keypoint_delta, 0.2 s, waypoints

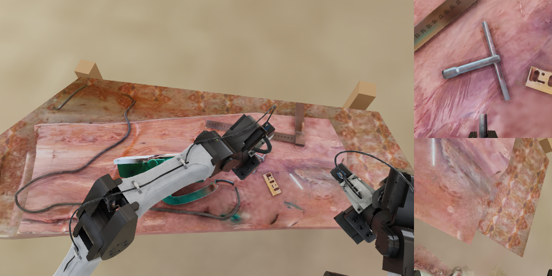R 334 670 204, 20 82 54, 72 -49 49, 92. L 101 805 365, 34 87 34, 64 5 -77, 9. Camera 893, 0 88 47, 100 0 0

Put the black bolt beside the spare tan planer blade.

R500500500497502498503497503 L511468462513482524523486508
